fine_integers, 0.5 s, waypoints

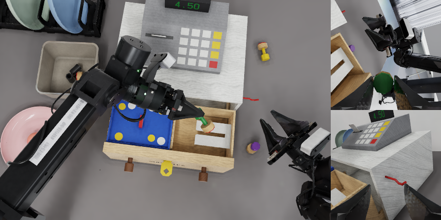R 373 -254 146, 74 66 -8, 63 -74 -24, 41. L 345 -59 258, -15 -91 -40, -39 -31 87, 23. Camera 160 5 907, 28 0 -96, 6 -100 2
37306,-25397,14598,-18819,-4619,-15717,4074,34482,-5918,25846,19153,-5007,1122,2292

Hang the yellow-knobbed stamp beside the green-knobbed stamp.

42538,-28045,10522,-20853,-4132,-16084,4012,34386,-5653,24115,19624,-7411,1763,0
